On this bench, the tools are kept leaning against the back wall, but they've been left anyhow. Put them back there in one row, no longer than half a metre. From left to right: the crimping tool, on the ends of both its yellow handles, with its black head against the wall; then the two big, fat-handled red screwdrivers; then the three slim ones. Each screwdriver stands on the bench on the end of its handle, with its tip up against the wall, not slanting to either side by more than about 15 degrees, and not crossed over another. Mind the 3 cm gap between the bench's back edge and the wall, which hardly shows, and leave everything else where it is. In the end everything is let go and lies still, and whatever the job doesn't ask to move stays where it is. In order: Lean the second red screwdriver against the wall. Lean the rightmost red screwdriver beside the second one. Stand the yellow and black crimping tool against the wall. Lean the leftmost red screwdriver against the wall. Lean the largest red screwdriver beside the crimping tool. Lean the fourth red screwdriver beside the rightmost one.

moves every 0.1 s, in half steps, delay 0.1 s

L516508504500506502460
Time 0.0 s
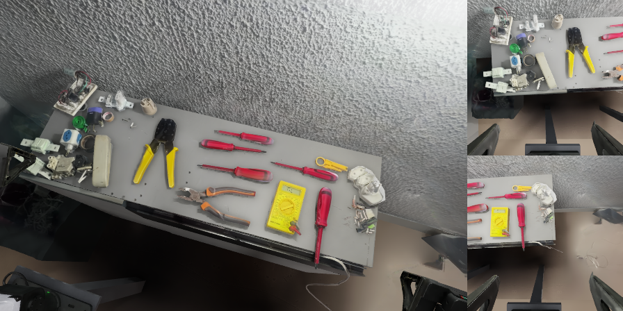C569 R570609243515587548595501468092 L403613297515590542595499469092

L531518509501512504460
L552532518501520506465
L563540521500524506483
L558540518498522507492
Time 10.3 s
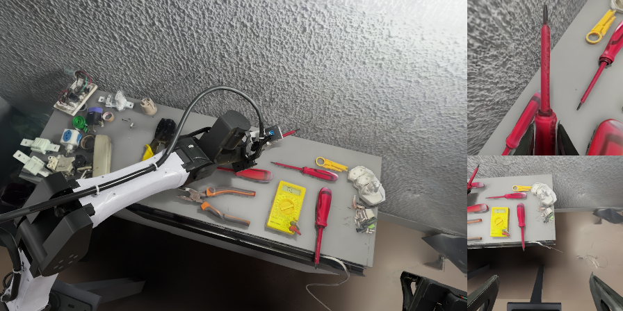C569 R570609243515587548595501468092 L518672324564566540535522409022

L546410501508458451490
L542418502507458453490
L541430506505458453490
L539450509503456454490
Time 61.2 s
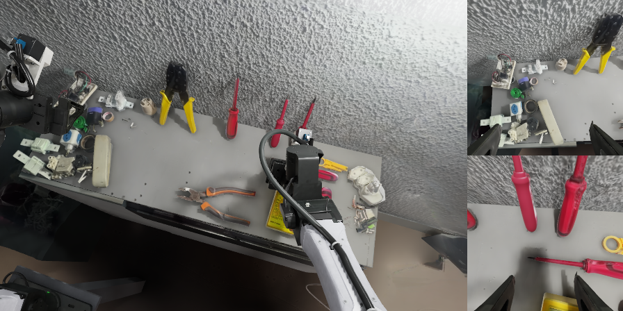C569 R533671310502577564598510485060 L413621327515579559595506468088

R555448466484494502500
R542444485496494501500
R539446484496494501500
R543454473488494501500
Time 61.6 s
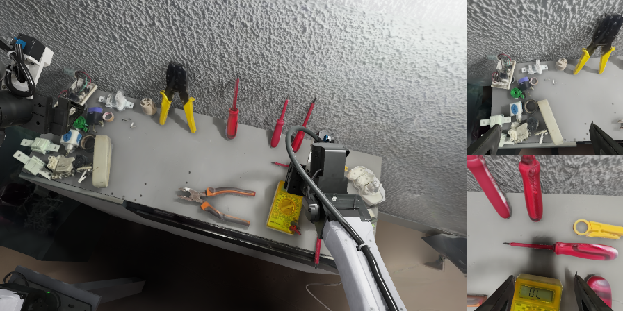C569 R543670304503585552598508481060 L413621327515579559595506468088

R548458467486494501500
R556464467484496500500
R549478465480496501500
R536488472484496500500
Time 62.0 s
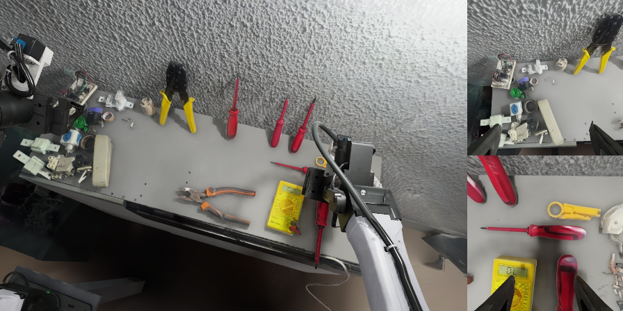C569 R552667297504592538597506477060 L413621327515579559595506468088

R521508478482494501500
R510524475478494501500
R507528478480496501500
R508520483485496500500
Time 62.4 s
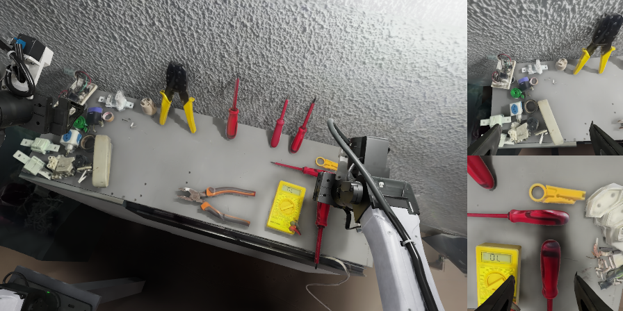C569 R557668292503596526597503476060 L413621327515579559595506468088

R507512488489496499500
R504510493491496498500
R503514495493496498500
R501518496493496498500
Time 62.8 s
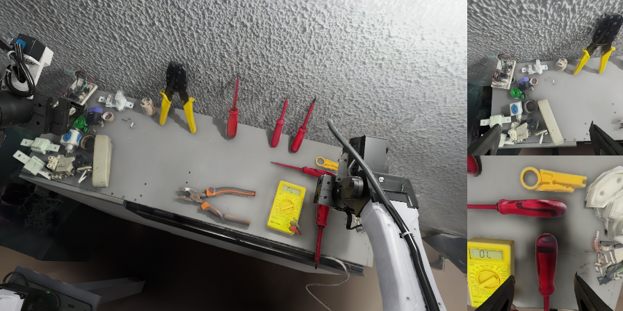C569 R558670290503598520597502475060 L413621327515579559595506468088

R500518494492496500500
R499516494492496500500
R499510496
R500504498
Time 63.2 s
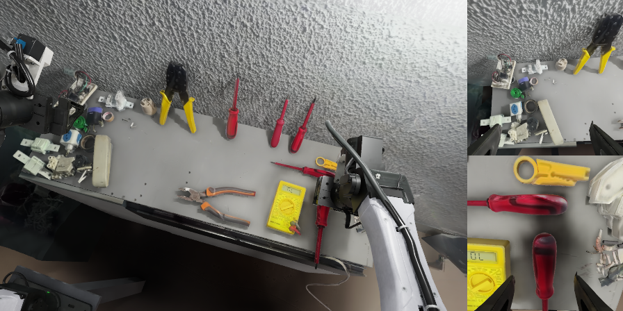C569 R558673289503599516597501475060 L413621327515579559595506468088

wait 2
R499516502
R500530506
R499530504
R498534500
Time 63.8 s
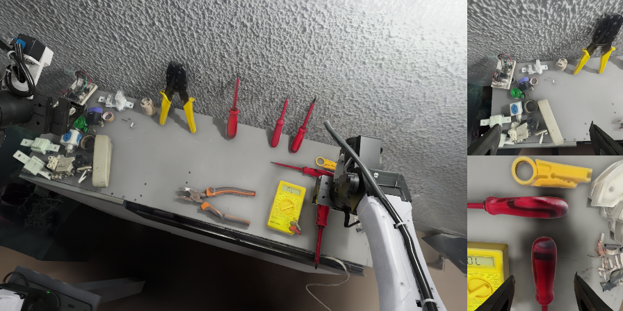C569 R558675290504599516597500475060 L413621327515579559595506468088

R498532499
R497538495
R497540488494498500500
R496538484494498500500
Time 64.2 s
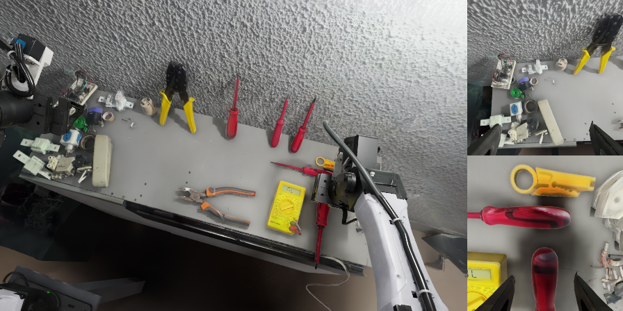C569 R558678292504598517597501475060 L413621327515579559595506468088

R494534485494498501500
R494534485494498501500
R495536487
R494534485494498501500
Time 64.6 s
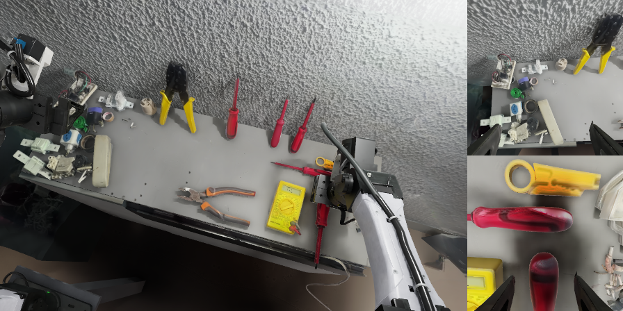C569 R559680293504598517597500475060 L413621327515579559595506468088

R494528485494498501500
R494522485
R494520485
R494520485
